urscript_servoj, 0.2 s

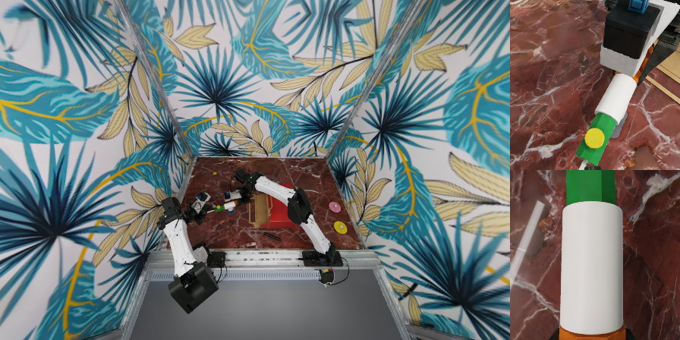R joints 51 137 125 -60 -24 -55, 281 155 94, -17 48 -86, 94 33 0, 33. L joints 36 51 42 -63 54 68, 210 284 187, 61 -54 -58, -67 -74 -1, 0. Camera -105 62 890, 63 -2 -78, -1 -100 2
servoj([0.8898, 2.3934, 2.1763, -1.0491, -0.4274, -0.9572]) # right
rq_move(164) # right
servoj([0.6205, 0.8840, 0.7352, -1.0947, 0.9397, 1.1868]) # left
rq_move(255) # left

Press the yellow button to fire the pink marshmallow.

servoj([0.8910, 2.3796, 2.1688, -1.0580, -0.4170, -0.9467]) # right
rq_move(255) # right
servoj([0.5225, 0.8671, 0.6830, -0.9494, 0.9038, 1.0437]) # left
rq_move(254) # left
